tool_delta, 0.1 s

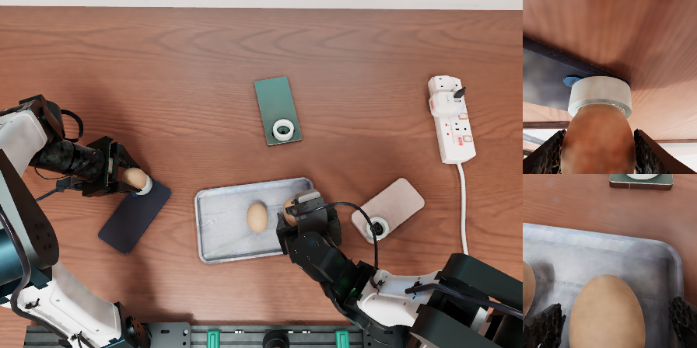R 80 759 177, -28 58 77, 93 -2 36, 72. L -244 733 240, 57 82 3, -7 1 100, 43. Camera 785, 1 95 32, 100 -1 0

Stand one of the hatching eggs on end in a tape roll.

R499495501503499499501 L500499504502500501495
